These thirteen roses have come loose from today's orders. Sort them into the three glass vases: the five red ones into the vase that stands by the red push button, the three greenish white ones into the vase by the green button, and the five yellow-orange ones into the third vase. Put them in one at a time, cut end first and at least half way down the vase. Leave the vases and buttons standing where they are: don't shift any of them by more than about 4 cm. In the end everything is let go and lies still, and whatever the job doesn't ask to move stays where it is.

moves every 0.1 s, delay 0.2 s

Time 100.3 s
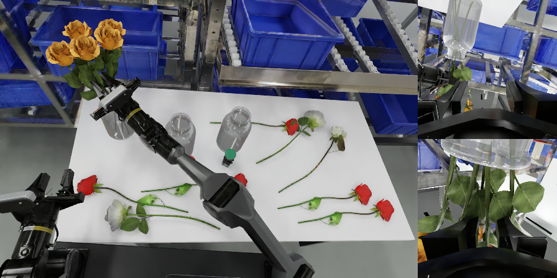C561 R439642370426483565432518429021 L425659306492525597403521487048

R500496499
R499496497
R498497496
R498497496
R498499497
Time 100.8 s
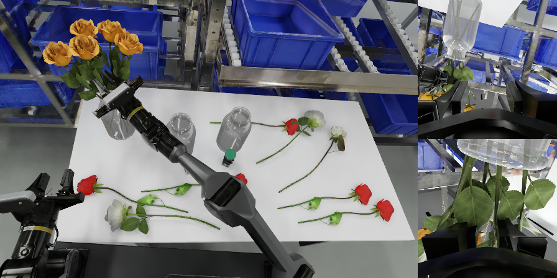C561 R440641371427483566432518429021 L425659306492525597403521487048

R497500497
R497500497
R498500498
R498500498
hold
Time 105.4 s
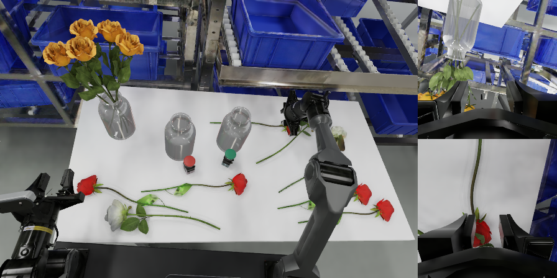C561 R596691382500592538495462592029 L425659306492525597403521487048

R499524482489500502500
R499525482488500502500
R499522484489500502500
R500516487492500501500
R500507493496500501500
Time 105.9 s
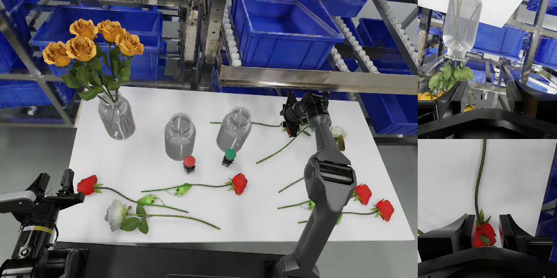C561 R596694380499594534496466594029 L425659306492525597403521487048

R500502497
R500501498
R500501498
hold
hold
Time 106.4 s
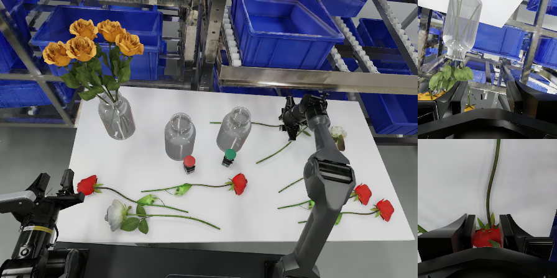C561 R596696378498596529497471596029 L425659306492525597403521487048

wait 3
R500502502
R500505503
R500505503
R500506504
R500506506
R500506506
R500506508
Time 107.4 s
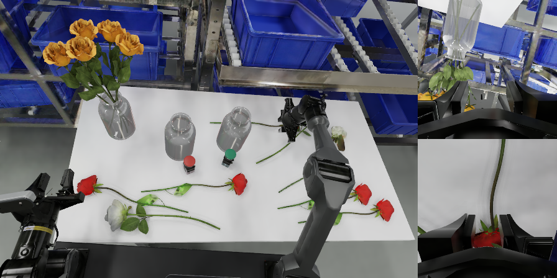C561 R596699377497596527496473596029 L425659306492525597403521487048

R500505508
R500504508
R500504508
R500505509503500499500
R500504509503500499500
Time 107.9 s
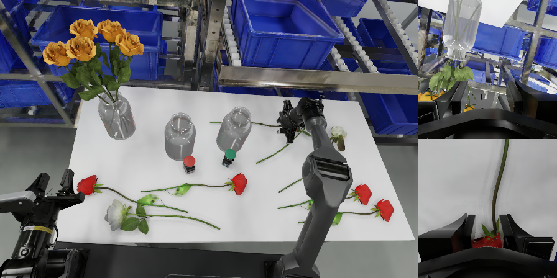C561 R596702377497596527496473596029 L425659306492525597403521487048

R499504509
R499505509
R499504509
R499504509
R499504509
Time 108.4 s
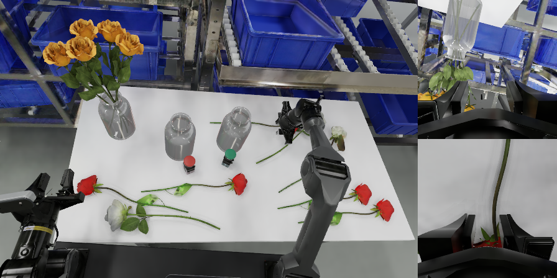C561 R596705378497596527497473596029 L425659306492525597403521487048

R498503509
R498504509
R498504509
R498503509
R497505509
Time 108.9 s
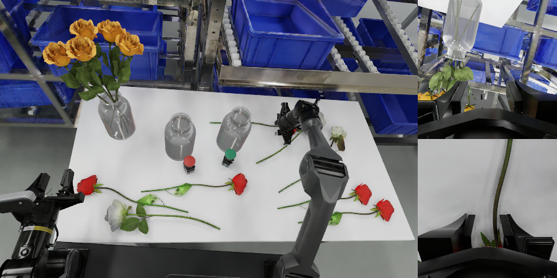C561 R597708379498596527497473596029 L425659306492525597403521487048

R497508508
R497508507
R497508505
R500500500
hold
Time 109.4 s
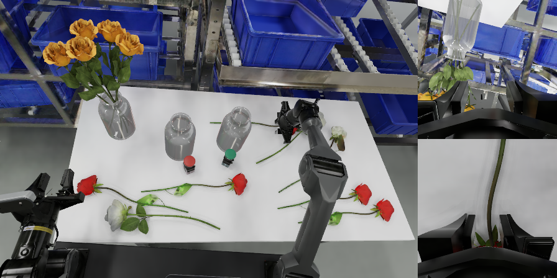C561 R597708381498596529497471596029 L425659306492525597403521487048

hold
hold
hold
R499501500499500500471
R499500500499500500471
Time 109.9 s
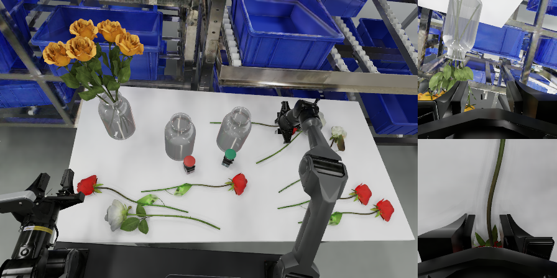C561 R597708381498596529497471596029 L425659306492525597403521487048

R499498501500500500486
R499498501
R499498501
R499498501
R499498501
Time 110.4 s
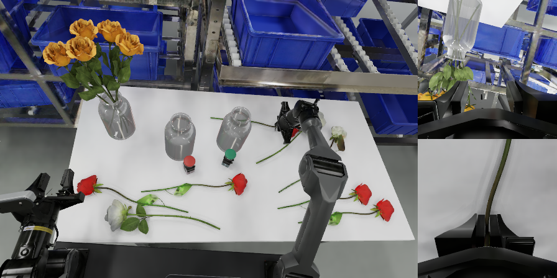C561 R597708381498596529497471596005 L425659306492525597403521487048

R499498501
R499498501
R499498501
R500498502
R500499502
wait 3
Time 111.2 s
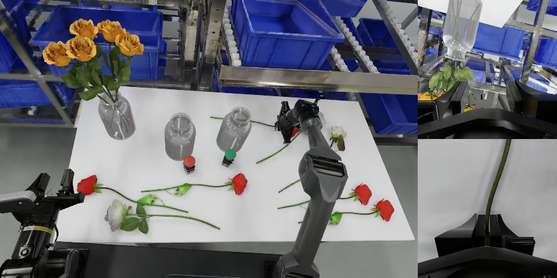C561 R597708381498596529497471596005 L425659306492525597403521487048

R500485498
R499471495499500500496
R499448495502499500496
R501428497507499501496
R500416497511498501496
R500412496513498501496
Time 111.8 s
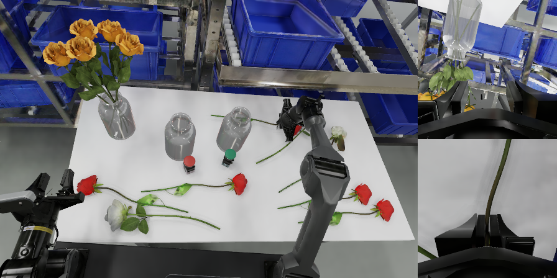C561 R596700380497596528497472596005 L425659306492525597403521487048

R498412495515498501496
R496413495516497501496
R492414494518496501496
R489414494520495501496
R484415493521493499496
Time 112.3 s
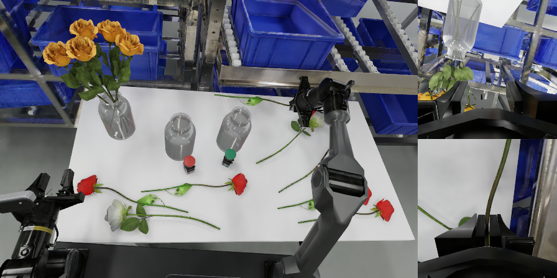C561 R594665379496589545494455589005 L425659306492525597403521487048

R480415494522491497496
R471418494524487493496
R464421495525484490496
R457428498526481487496
R455433501526480486496
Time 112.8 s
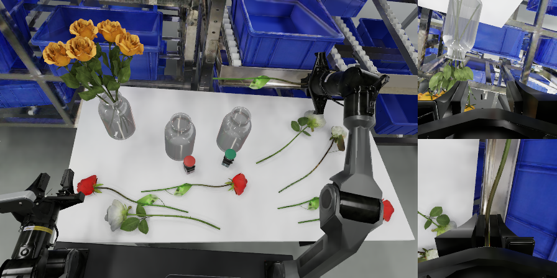C561 R587632375493575566482434573005 L425659306492525597403521487048

R453440503526480484496
R452444504526480483496
R451447504527480482496
R451449504527481482496
R450450501528482482496
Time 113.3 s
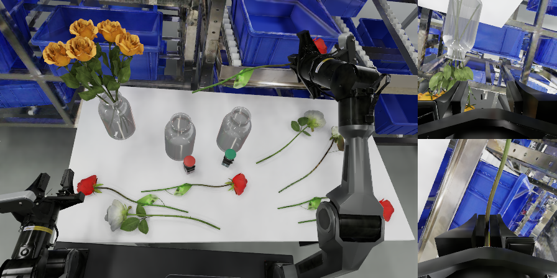C561 R567610373484557580449426543005 L425659306492525597403521487048

R450450499529482482496
R449450496529483482496
R449451494530484482496
R449452490530484482496
R448452487531484482496
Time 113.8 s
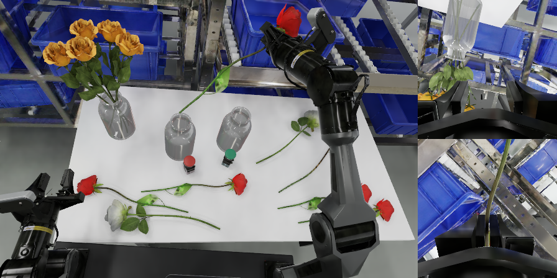C561 R544596371472540587423436504005 L425659306492525597403521487048

R448455484531485482496
R447457482531485483496
R449466483529486483496
R451474484527487482496
R458483489524490483496
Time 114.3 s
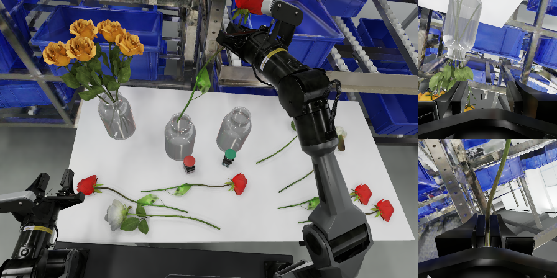C561 R521585364457524587413465467005 L425659306492525597403521487048

R463492493521491484496
R469498498517493487496
R472503501514494489496
R481501505510497495496
R489497507508499499496
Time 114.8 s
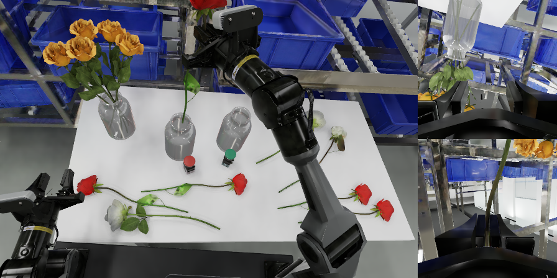C561 R505583358448519583415497447005 L425659306492525597403521487048

R494493508507500502496
R496492508507500503496
R495491508506500503496
R495491508506500503496
R497491506505500503496
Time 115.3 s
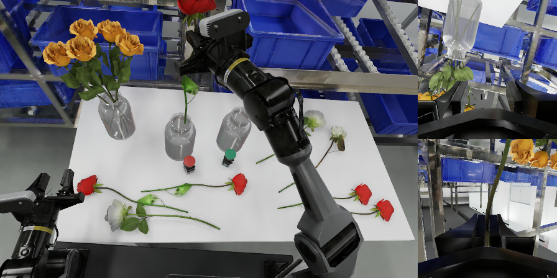C561 R502585358447520582416503445005 L425659306492525597403521487048

R498490503505500503496
R500490501504500502496
R501494500
R501497500
hold
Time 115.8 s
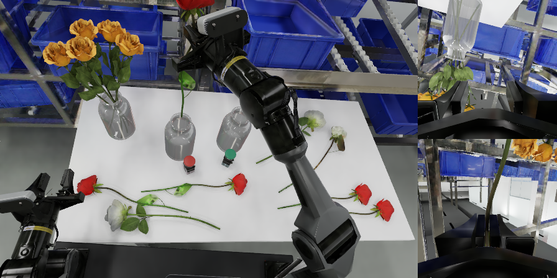C561 R501584359446515583416503445005 L425659306492525597403521487048

hold
hold
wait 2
R498509500
R496518500501499499496
R496527499
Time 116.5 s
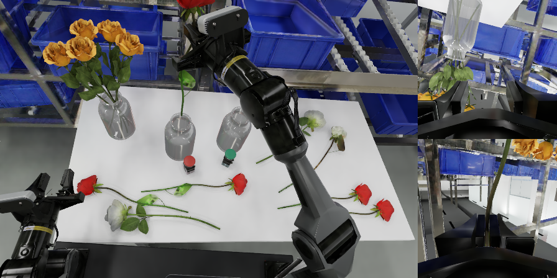C561 R501584359446515583416504445005 L425659306492525597403521487048

R497529497
R497528496
R497528496500499501496
R496533497
R496537497499499501496
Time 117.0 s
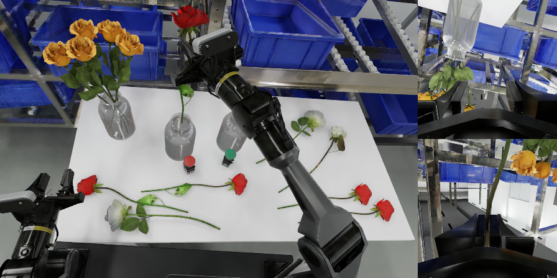C561 R500597361446516583417505445005 L425659306492525597403521487048

R497531496499499501496
R499531495498499501496
R500532494
R501531494499499501496
R502534493498500500496
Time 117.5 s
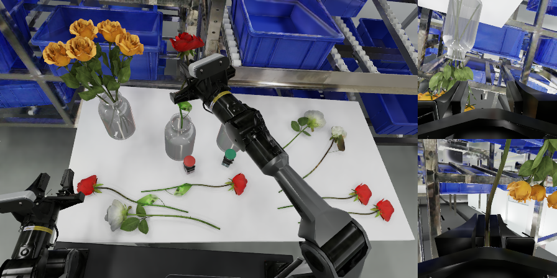C561 R500613361446519582417504445005 L425659306492525597403521487048

R503534493
R504532493498500500496
R503528493
R501522493
R500518493499500502496
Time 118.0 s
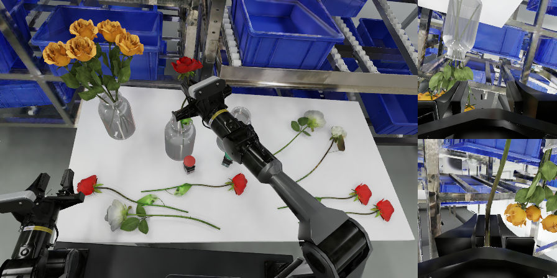C561 R501628359446522581417504444005 L425659306492525597403521487048

R499515494
R499512495
R498511496
R498511496498499500496
R498513496
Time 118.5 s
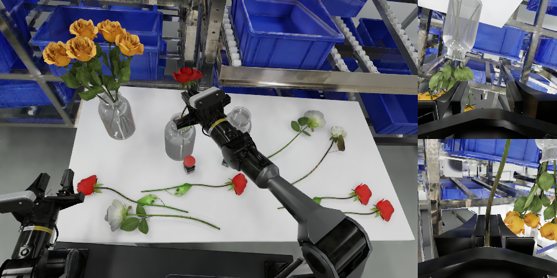C561 R502634358446521581417503444005 L425659306492525597403521487048

R498515496
R498516496
R498514496
R497511497498499500530
R497509497498499500530
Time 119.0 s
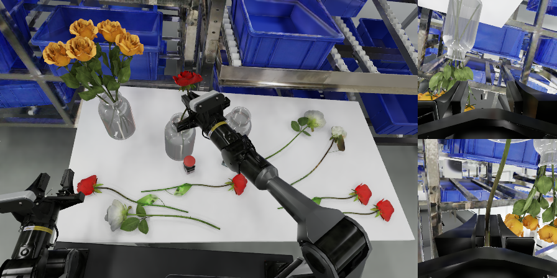C561 R502637357446522581417503444005 L425659306492525597403521487048

R498508497498500500520
R498508498
R498508498
R499507498
R500505499
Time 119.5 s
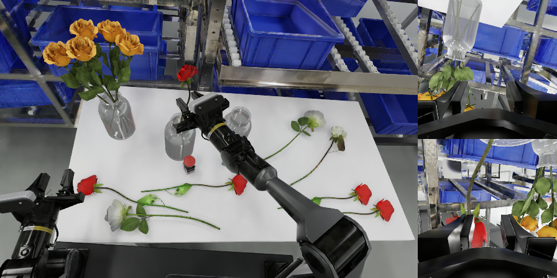C561 R501638356446522581417502444033 L425659306492525597403521487048

R500503499
hold
hold
hold
hold
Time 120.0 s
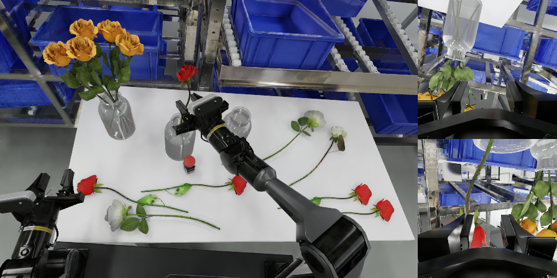C561 R501639356446523581417502444033 L425659306492525597403521487048

R508496488
R517492476499500499500
R534487468497502499500
R546484466495504500500
R557496496488512500500
R562509527481519499500
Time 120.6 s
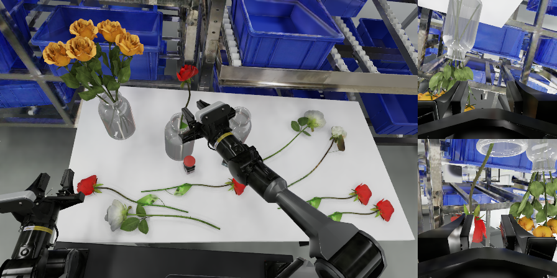C561 R507637348446525581417501444033 L425659306492525597403521487048

R564520546478523499500
R563524552477524501500
R565530551477525501500
R568532549478525500500
R571535542478525501500
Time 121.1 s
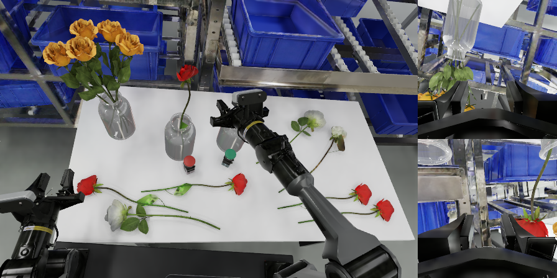C561 R532640359468543584405489470033 L425659306492525597403521487048

R573536536478525501500
R574540527478525501500
R575542521477525501500
R575545512476525501500
R575547505476525501500
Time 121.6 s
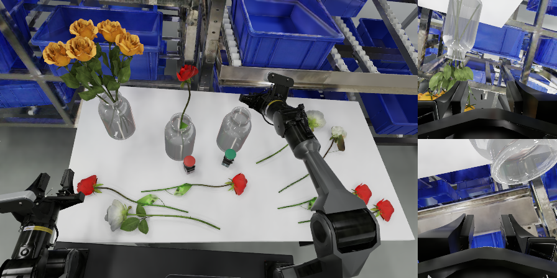C561 R561654375494566575402481509033 L425659306492525597403521487048

R574549497475525501500
R574550492475525501500
R571548486475524500500
R568545481476524500500
R560539479479521500500
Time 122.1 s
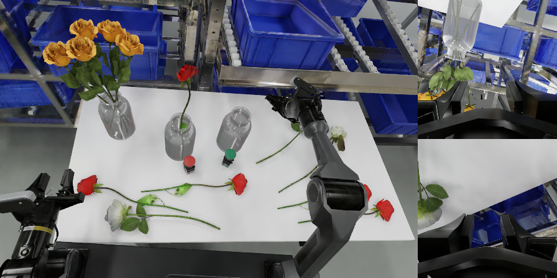C561 R589675378512585551412485546033 L425659306492525597403521487048

R553534479481519500500
R544527480484516500500
R538521480485513499500
R525510481489509499500
R515501482491505498500
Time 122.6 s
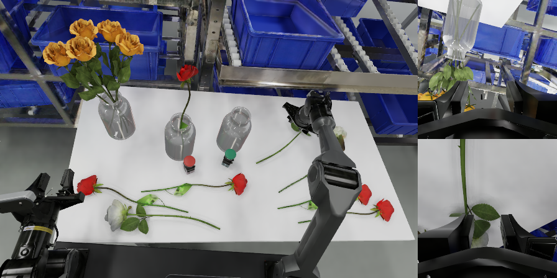C561 R609692375518594528427494568033 L425659306492525597403521487048

R509495484493503498500
R507494484493502498500
R507494484493502498500
R507495483493502498500
R506495485494502499500
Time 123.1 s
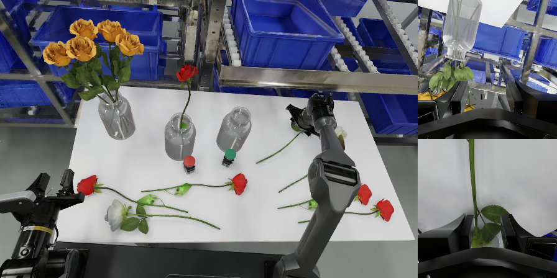C561 R613694374519595524430496572033 L425659306492525597403521487048

R504495489496502499500
R503495493
R501495497
R500498499
hold
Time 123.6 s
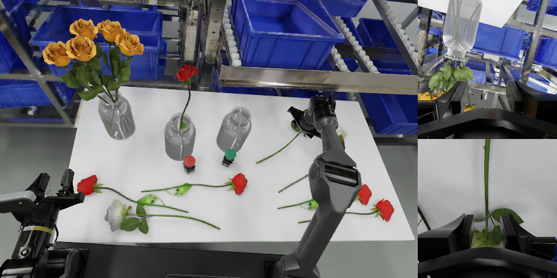C561 R614694370521596519432501573033 L425659306492525597403521487048

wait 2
R501508502
R503516504
R504521506
R505525506
R504523505
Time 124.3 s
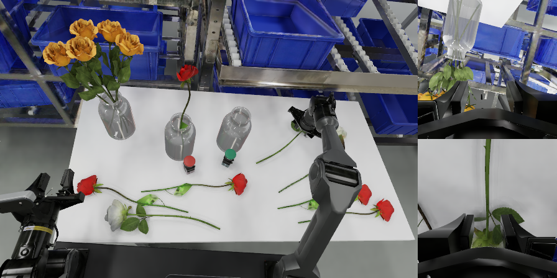C561 R615694370521596519432501573033 L425659306492525597403521487048

R504519505
R503516504
R502516504
R502514504
R502513504
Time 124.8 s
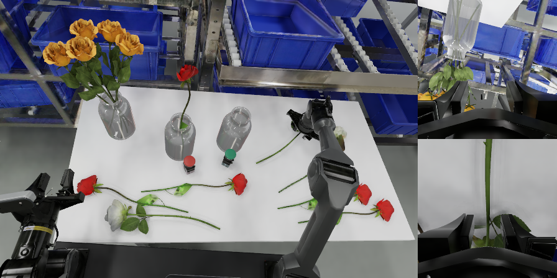C561 R616700371521596518432501573033 L425659306492525597403521487048

R503513504
R502511504
R501508503501500500467
R501506503501500500467
R500506502501499500482
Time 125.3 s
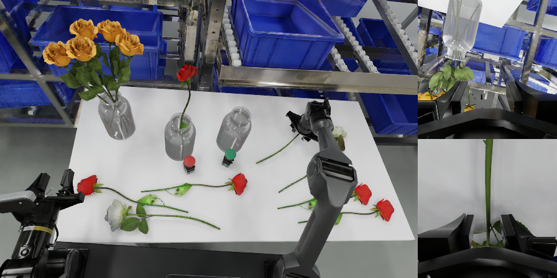C561 R617703372521596518432501573026 L425659306492525597403521487048

R500506502
R500506502
R500505501
R500506500
R500505500
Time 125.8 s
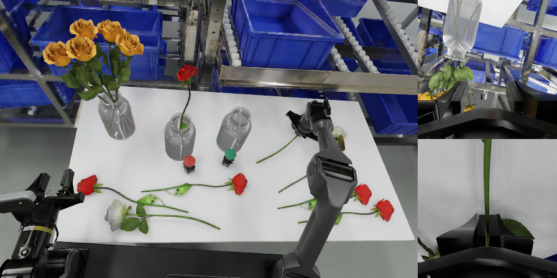C561 R617703373521596519432500573003 L425659306492525597403521487048

R500505499
R500504499
R500504498
R500504498
R499504498
R500504498
R500504498
R497487498
R495470497500500500498
R491460474495503502498
R486451453490506504498
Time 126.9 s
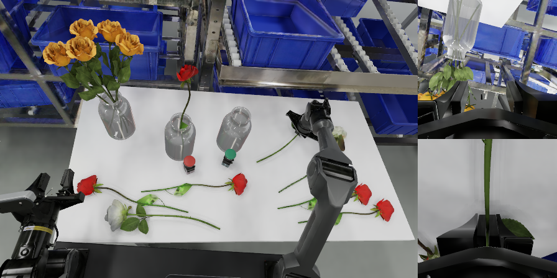C561 R617703373521596520431500573003 L425659306492525597403521487048

R480432453497503503498
R477421461505500501498
R473412477515495498498
R470409488520491497498
R467410496524486496498
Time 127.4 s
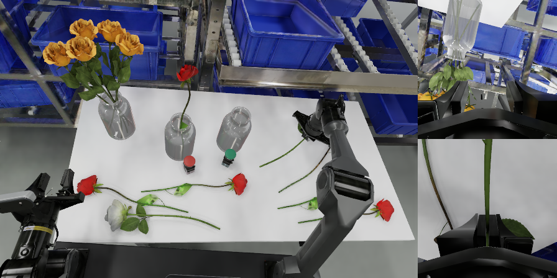C561 R613683358520597516433501574003 L425659306492525597403521487048

R466412501526484495498
R464415504528482494498
R462417506529481493498
R460421508530480493498
R459423510530479492498
